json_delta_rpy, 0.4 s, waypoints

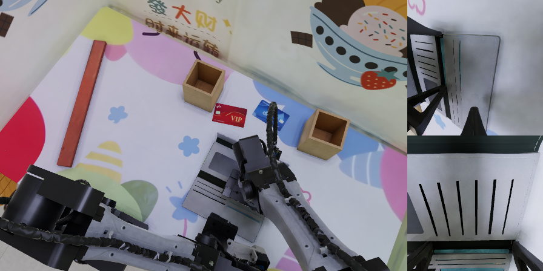R 200 -57 14, 4 -1 -100, -1 -100 1, 93. L 111 -24 40, 53 -6 -85, -85 -3 -53, 0. Camera 55 1 811, 28 14 -95, 44 -90 0

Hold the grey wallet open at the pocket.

{"right": {"position": {"x": -6.9, "y": -1.8, "z": -0.9}, "rotation": {"roll": 0.3, "pitch": 0.7, "yaw": 0.4}}, "left": {"position": {"x": 7.0, "y": 3.3, "z": -24.8}, "rotation": {"roll": 0.3, "pitch": 0.4, "yaw": -0.4}}}
